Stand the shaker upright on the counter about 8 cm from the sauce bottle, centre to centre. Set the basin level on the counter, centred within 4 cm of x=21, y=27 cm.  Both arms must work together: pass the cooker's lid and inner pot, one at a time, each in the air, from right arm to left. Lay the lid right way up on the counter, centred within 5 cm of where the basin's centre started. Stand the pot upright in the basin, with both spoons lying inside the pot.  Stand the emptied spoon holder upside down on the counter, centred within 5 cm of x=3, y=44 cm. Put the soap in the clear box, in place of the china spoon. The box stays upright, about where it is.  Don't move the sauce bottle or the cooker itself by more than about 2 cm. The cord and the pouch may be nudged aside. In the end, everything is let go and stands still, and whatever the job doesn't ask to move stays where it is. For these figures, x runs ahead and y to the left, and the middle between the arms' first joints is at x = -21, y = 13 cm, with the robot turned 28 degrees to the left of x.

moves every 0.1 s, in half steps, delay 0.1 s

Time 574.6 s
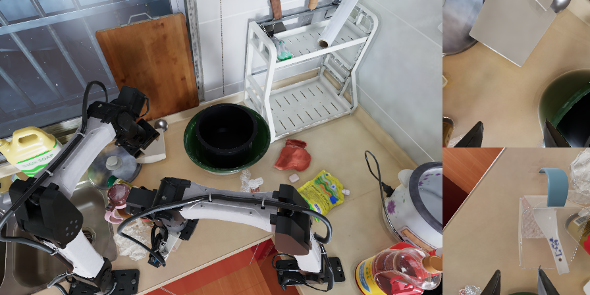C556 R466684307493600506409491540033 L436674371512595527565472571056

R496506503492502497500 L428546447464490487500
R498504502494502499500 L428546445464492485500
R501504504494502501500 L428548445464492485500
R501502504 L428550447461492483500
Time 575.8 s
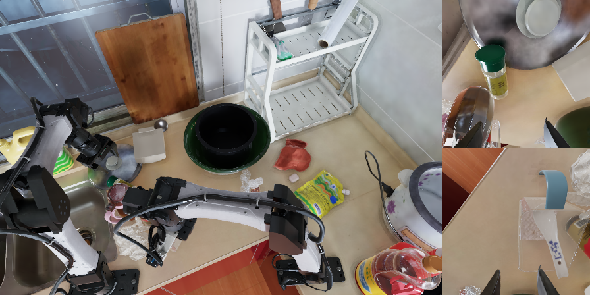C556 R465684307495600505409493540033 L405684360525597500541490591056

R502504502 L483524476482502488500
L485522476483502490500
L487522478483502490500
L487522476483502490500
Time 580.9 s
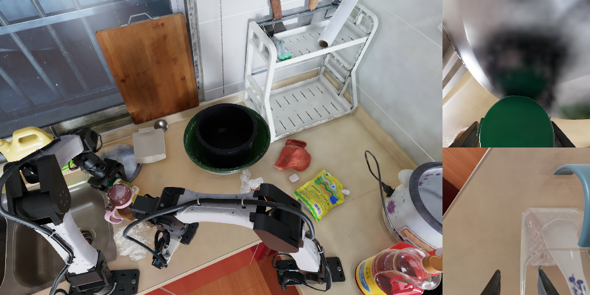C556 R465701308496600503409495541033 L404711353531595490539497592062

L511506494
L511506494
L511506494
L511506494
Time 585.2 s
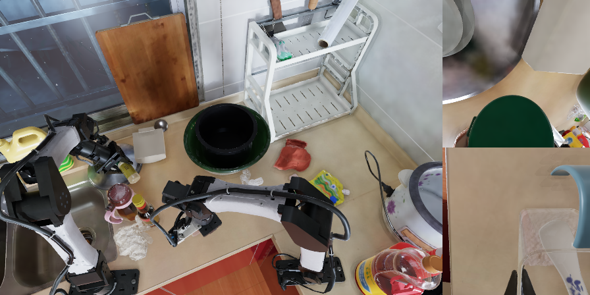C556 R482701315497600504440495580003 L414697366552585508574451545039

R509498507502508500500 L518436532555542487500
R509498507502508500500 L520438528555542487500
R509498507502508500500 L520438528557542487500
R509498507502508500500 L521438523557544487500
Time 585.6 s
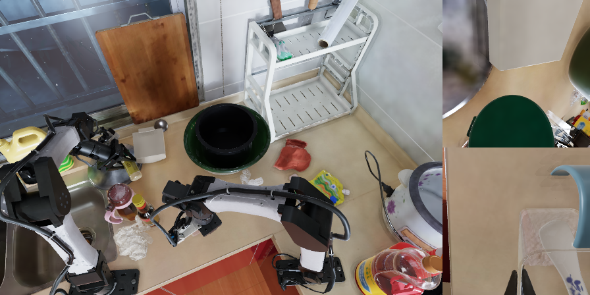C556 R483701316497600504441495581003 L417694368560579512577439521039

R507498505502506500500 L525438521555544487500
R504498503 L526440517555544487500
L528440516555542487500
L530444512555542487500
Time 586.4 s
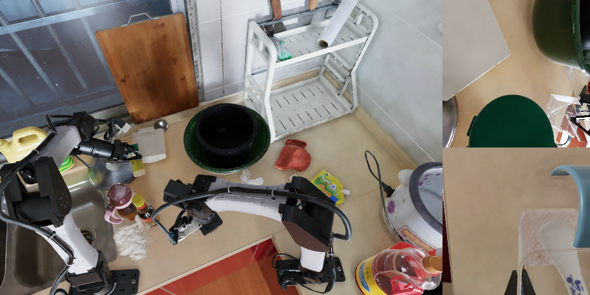C556 R483701316497600505443495582003 L425688369574566514567432470039

L540456501553544485500
L542460497550544483500
L544462494550544483500
L544464494550544483500
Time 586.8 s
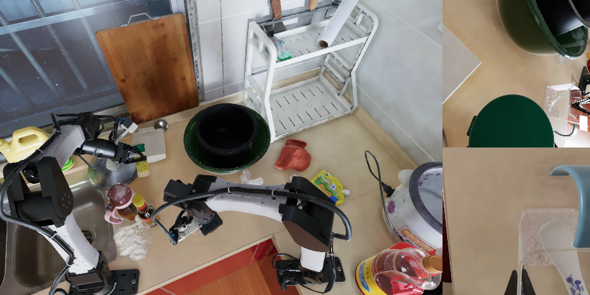C556 R483701316497600505444495582003 L431685367580560509554436445039

L544466494550544483500
L543468492550542483500
L545470490550542483500
L547470486550542483500
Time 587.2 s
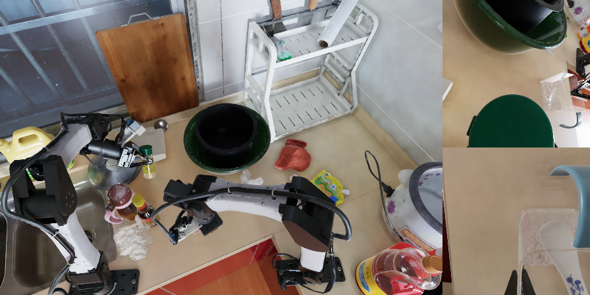C556 R483701316497600505444495582003 L439683363585553500534447422039

L546472484548542482500
L546472484548542482500
L548474484550540481500
L548476484552540481500
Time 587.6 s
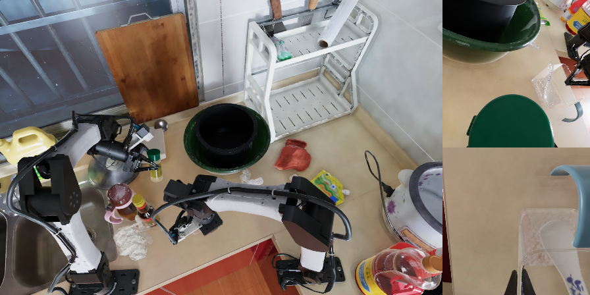C556 R483701316497600505444495582003 L445682359586550491515458410039

L550476479548540482500
L549486473546540480500
L551496473544540480500
L547514474540536479500
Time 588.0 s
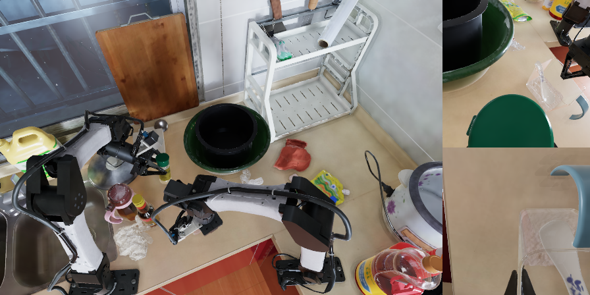C556 R483701316497600505444495582003 L454681354586547481490480403039

L541526472532532480500
L533530475526526480500
L524528483520518483500
L519522489514512484500
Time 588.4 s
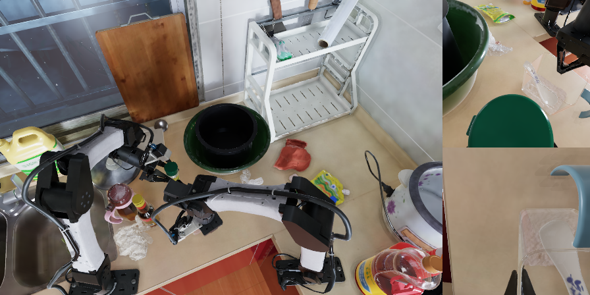C556 R483701316497600505444495582003 L460686350585545473475491404039

L513518492508508487500
L511514494507504489500
L509512495507504489500
L509508493505504489500
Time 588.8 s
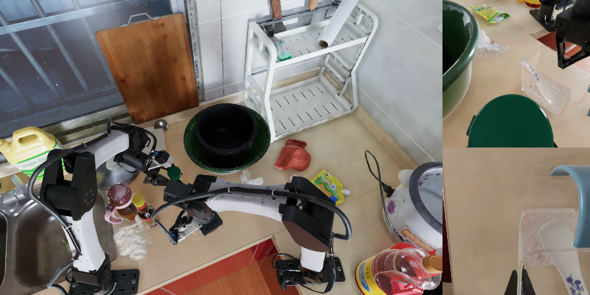C556 R483701316497600505444495582003 L461691348585544471470496405039

L509510495503504490500
L511510494503504490500
L510506497503502490500
L506500497503500492500
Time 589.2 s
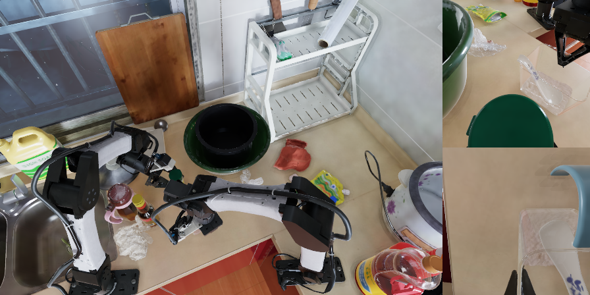C556 R483701316497600505444495582003 L462693347585543469468497405039

L504496499503500492500
L504494499501500492500
L504494499503500492500
L504494501503498492500
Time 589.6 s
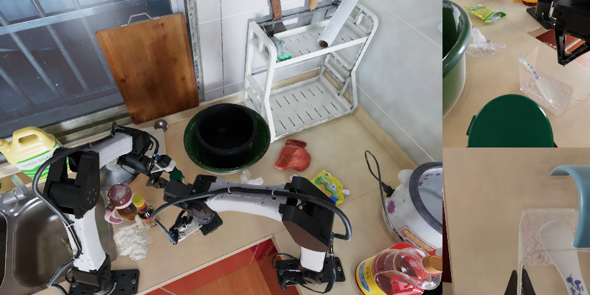C556 R483701316497600505444495582003 L462693347585543470467497405039

L504494501503498492500
L504492499501498492500
L504490499501498492500
L504490499501500492500
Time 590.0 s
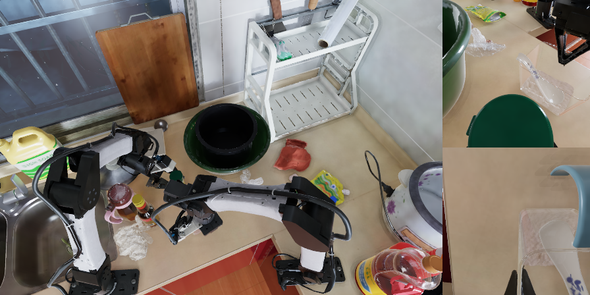C556 R483701316497600505444495582003 L462694347585542470467498405039

L504490499501500492500
L504492501501500492500
L504492501501498494500
L502490502501498494500
L504490501501498494500
L504490501501498494500
R500498500500500500530 L502500502501498494500
R500498500500500500530 L502508500501498494500
R500500500500500500516 L502516498499498494500
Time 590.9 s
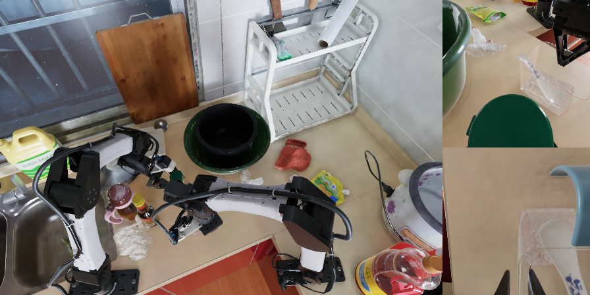C556 R483700316497600505444494582031 L463695347585543470467499405039

L502520498497498494500
R500488498 L502518498497498494500
R500474498 L502514500497498494500
R497448504501498504500 L502506500497498494500
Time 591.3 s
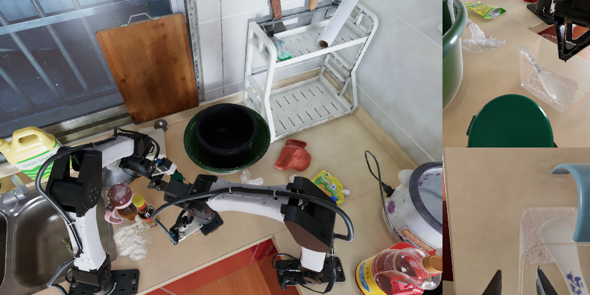C556 R485699316499600504443496582031 L462698347585542470467499405039

R487426512501496508500 L502500500499498494500
R491424536496490517500 L504498499499498494500
R494434559491482521500 L502496500499498494500
R497458551488482518500 L502494500497498494500
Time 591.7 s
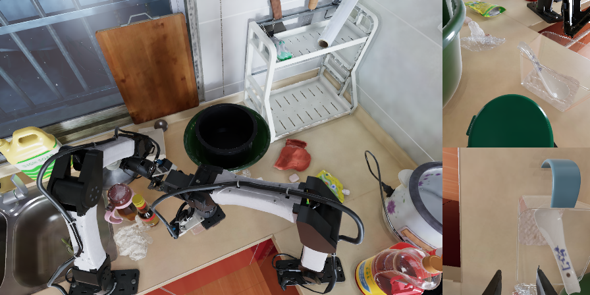C556 R486688321495600504443494582031 L463699347585542470467499405039

R494470547483474520505 L502494500499498494500
R492476543481470521505 L502496500499498494500
R492478549481470523500 L504496499499498494500
R486492530484476516500 L504496499499498494500
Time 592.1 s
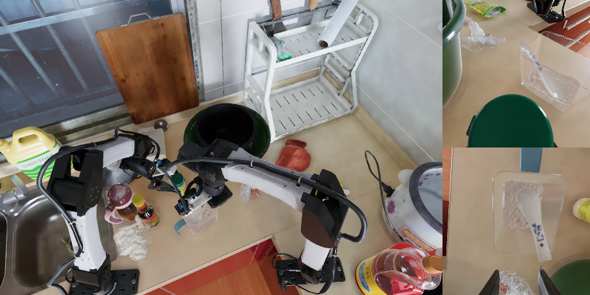C556 R488681331485599498437492578036 L463699347585542470467499405039

R484504520483476512500 L502494500497498494500
R486508518483478510500 L502494498497500494500
R487506524483482510500 L502494500499500494500
R487506524485484510500 L502494502499498494500
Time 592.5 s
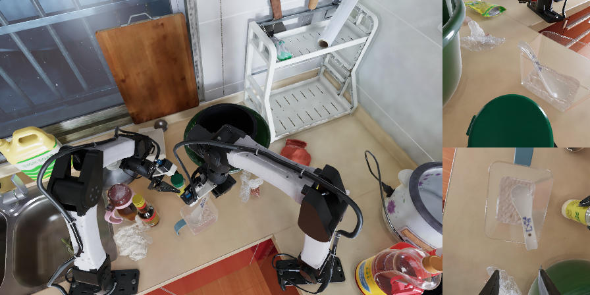C556 R489680335481598492432492572036 L462699347585542470467498405039

R484508518487486510500 L502492502501498494500
R484508516487488508500 L504492501501498494500
R486508514487488508500 L502492502501498494500
R486510516487490508500 L502492502501498494500
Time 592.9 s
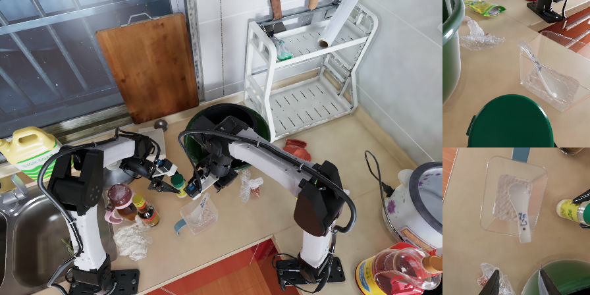C556 R489679338478597489429492570036 L462699347585542470467498405039

R488510516489490508500 L502492500499498494500
R485512512491492505500 L502492500499498494500
R485514506491494505500 L504492501501500494500
R484516502490496503500 L504492501501500494500
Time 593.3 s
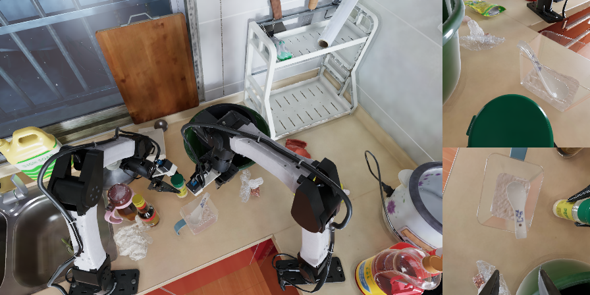C556 R489678340476596486426491567036 L462699347585542470467498405039

R486516502490498501500 L502492502501498494500
R486516502490498501500 L502492502501498494500
R486516504492498501500 L502492502501498494500
R486516504492498501500 L502492502501498494500
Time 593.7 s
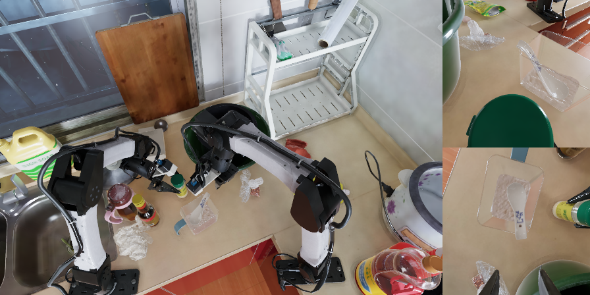C556 R489678340476596486426491567036 L463699347585542470467498405039

R486516504492498501500 L502492502501498494500
R486516504492498501500 L502492502501498494500
R486516504492498501500 L502492502499498494500
R486518504492498501500 L502492500499498494500
R490516501492498501500 L502492502501498494500
R494508501 L502494502501500494500
R494502501 L502494500
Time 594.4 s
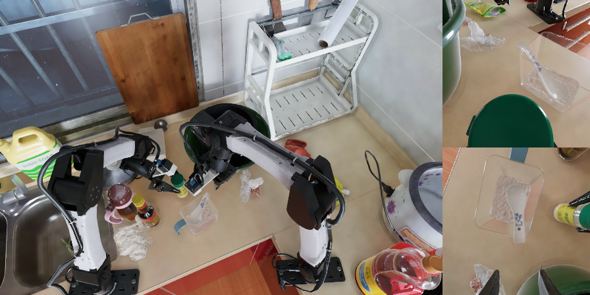C556 R488680340476596483426493566036 L463699347586542470468498405039

R496502501 L502494502
R496502501 L502494502
R496502501 L502494502
R496502501 L502494502
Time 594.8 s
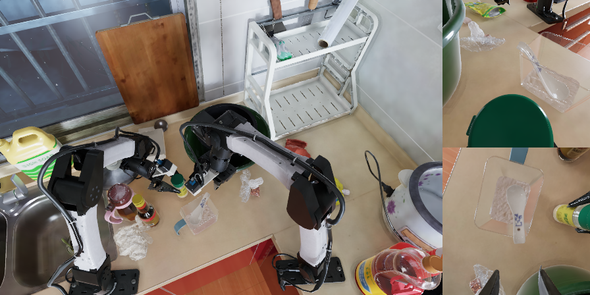C556 R488679340476596483425493566036 L463699347586541470467499405039

R496502501 L500494502
R496502501 L500496502
R496502501
R498504500
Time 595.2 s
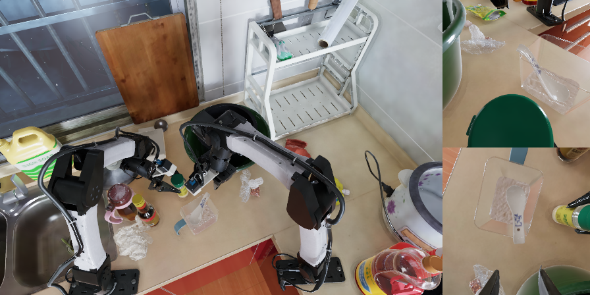C556 R487679340476595483425493566036 L463699347587540470467500406039

R498504500
hold
hold
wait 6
R498514498 L500498502500500500525
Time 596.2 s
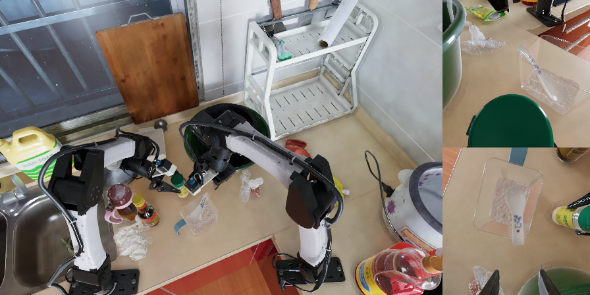C556 R487680340476595482425494566036 L463699347587540470467500406039

R494528497 L500500502500500500525
R492548489 L500500500500500500514
R493564481
R495558478496502497500 L492480501503500510500
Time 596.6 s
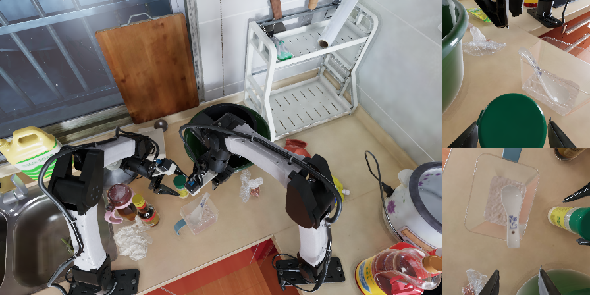C556 R486684341474595483426491566036 L463698347587539470467500405063

R495546476496502497500 L484458504507500519500
R493540477496502497500 L479438507510500527500
R493538477 L475424509516500532500
R495534478495500495500 L473422508515494536500
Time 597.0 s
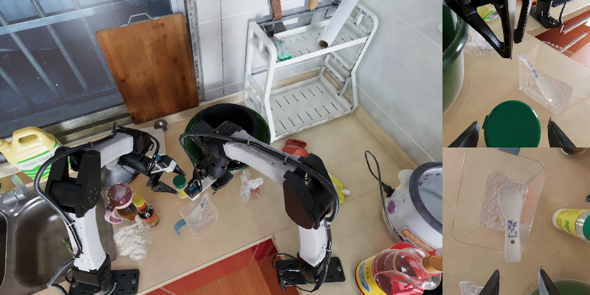C556 R485690340473595484426491567036 L462691348583546470467497406063

R497532478495500495500 L470430502509488539500
R497526480 L469442494500476542500
R500520482 L469450492494468543500
R502516482 L468456488489460542500
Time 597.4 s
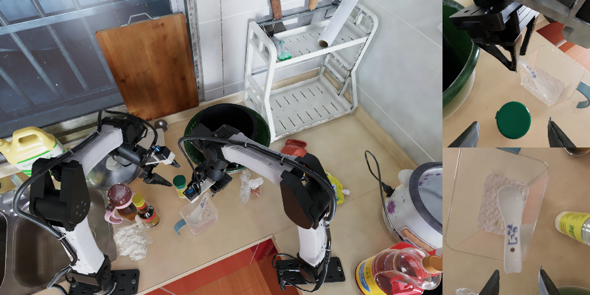C556 R484692339474595483426492567036 L458680348577560477475495403063

R500516484 L468460488487458542500
R500514484 L470462484485456540495
R500514484 L472466484485454540495
R500514484 L472466486489452538500
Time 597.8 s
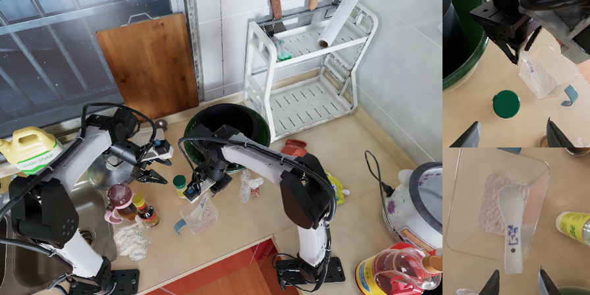C556 R484692339474595483426492567036 L455674346569571486496485401059

R500514484 L472462484491452538500
R500514484 L470462484491450536500
R500514484 L468464484493450535500
R500510488 L468468484494448533500
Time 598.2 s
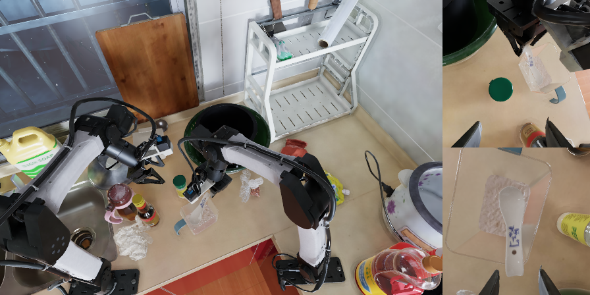C556 R484693338475595482426493567036 L452669343559580495519480404059

R501506494 L468468484496446533500
L465468482498444531500
L465470482498442529500
L463472483499442526500
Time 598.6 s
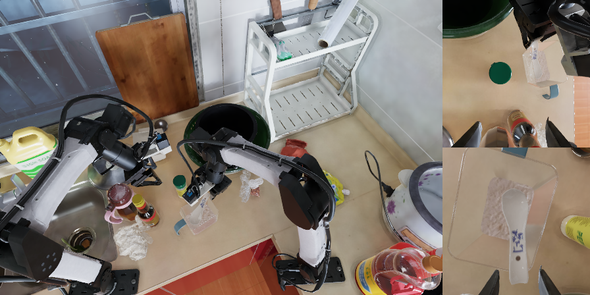C556 R484694337475595481426494567036 L449665339548588503543479412059

L463474483501440524500
L463476483503440524500
L463480479503438522500
L461486477505438522500
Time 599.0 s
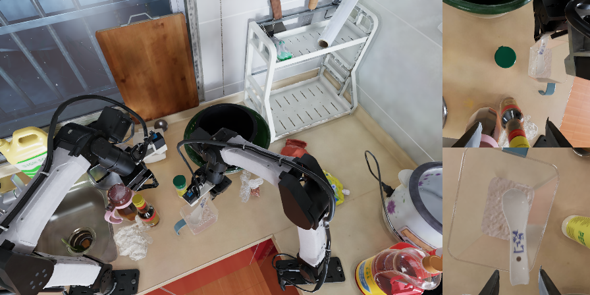C556 R484694337476595481426494567036 L447662336539591510562482424059

L460490475505436520500
L458498473505436520500
L456504471504434518500
L456508473506434517500
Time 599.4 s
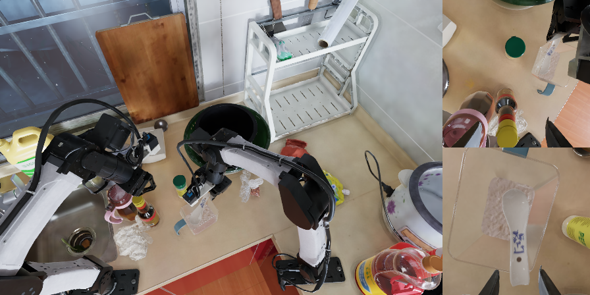C556 R484694337476595481426494567036 L444659331528594521582488444059

L454508474508434517500
L456508475508436517500
L457508481510440515500
L460508487512448513500
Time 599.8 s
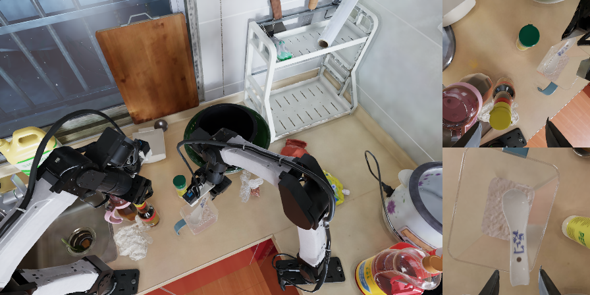C556 R484694337476595481426494567036 L442659325517595527594492466059

L463506495511460511500
L465506495511464511500
L467506492511466511500
L466506490511464511500
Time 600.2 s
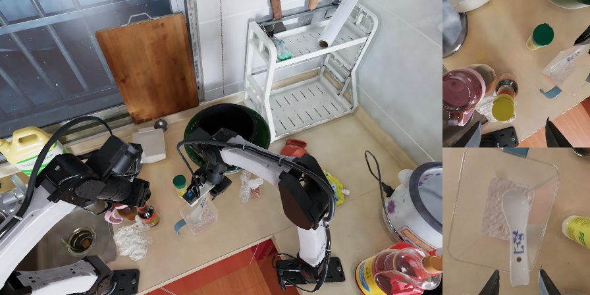C556 R484694337476595481426494567036 L440660324512595530598495479059

L466504490511464511500
L467504496511470511500
L472502502511478509500
L474502505511484509500
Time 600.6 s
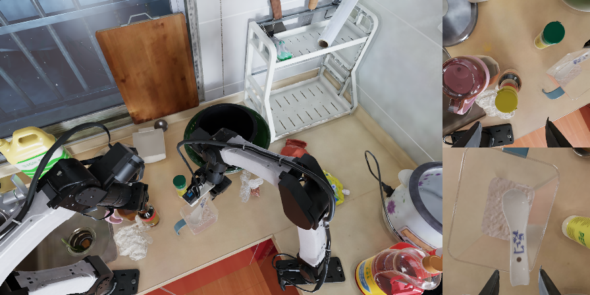C556 R484694337476595481426494567036 L439660321506595532600497491059

L476502505511488509500
L476502503509490509500
L476502503509492507500
L478502503509492507500
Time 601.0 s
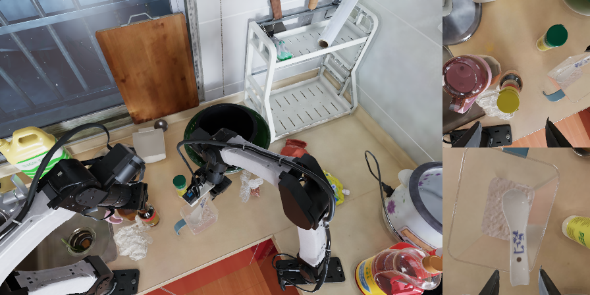C556 R484694337476595481426494567036 L438660321505594533600497493059

L478502505509492507500
L478502505509492507500
L478502505509494507500
L478502505509494507500
L478502505509494507500
L478502505509492507500
L478502505509492507500
L482500504509494507500
L484502504507494507500
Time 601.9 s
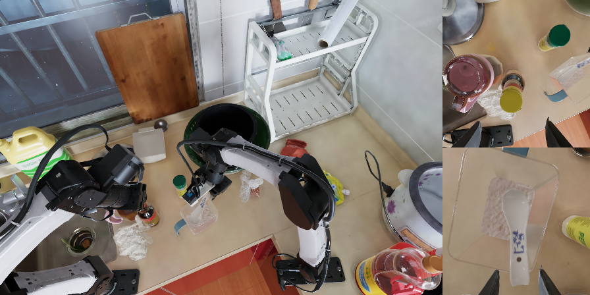C556 R484694337476595481426494567036 L437660321504594534600498494059

L484502504507494505500
L486502504507496505500
L486502504507496505500
L486500504507496505500
L486500504507496505500
L486500504507496505500
L486500504507496505500
L486500504507496505500
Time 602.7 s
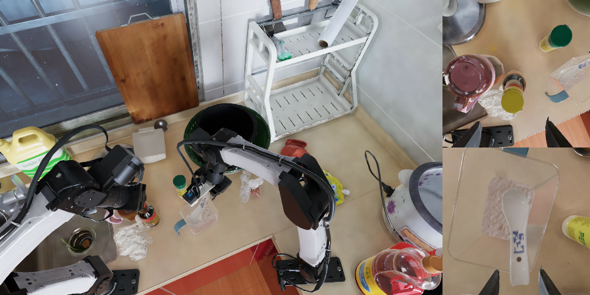C556 R484694337476595481426494567036 L437661321503594534600499494059

L491500505504496503500
L495500505
hold
hold
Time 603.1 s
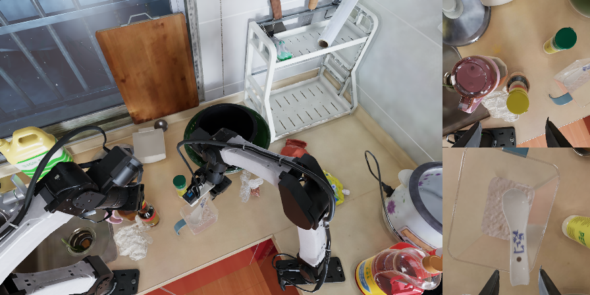C556 R484694337476595481426494567036 L436660322501593536600501495059

hold
R500500500500500500495
R500500500500500500495
R500500500500500500490
R500500498500500500490
